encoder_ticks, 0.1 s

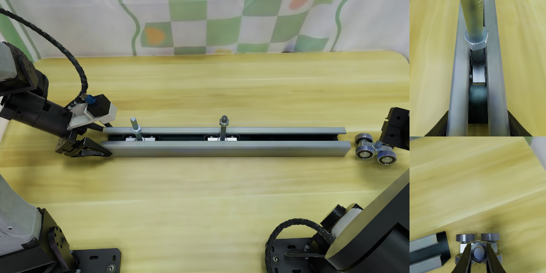R joints -51 61 32 -25 -20 -23, 215 -401 92, 61 -20 -77, -35 -94 -3, 18. L joints 15 105 53 -54 43 113, 252 177 26, -3 -71 -71, -100 4 0, 55. Camera -87 -3 554, 54 -4 -84, -5 -100 2
1473,2742,2407,1759,1821,1784,18,2215,3244,2649,1434,2535,3337,55

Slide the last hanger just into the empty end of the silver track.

1474,2757,2409,1828,1800,1772,15,2215,3244,2649,1434,2535,3337,13
